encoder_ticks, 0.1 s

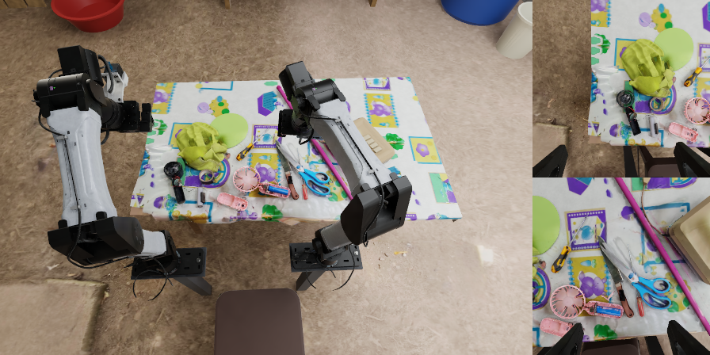R joints 20 80 83 -72 10 25, 294 -157 235, 38 -5 -92, -13 -99 0, 73. L joints 12 76 97 -83 6 11, 278 270 312, 47 -1 -88, -1 -100 1, 95. Camera -190 -35 885, 47 -3 -88, -5 -100 1
2274,2962,2990,1226,2161,2332,73,2188,2918,3146,1107,2121,2168,95

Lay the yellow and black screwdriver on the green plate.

2403,3100,3002,1295,2255,2626,63,2188,2918,3146,1107,2121,2168,95
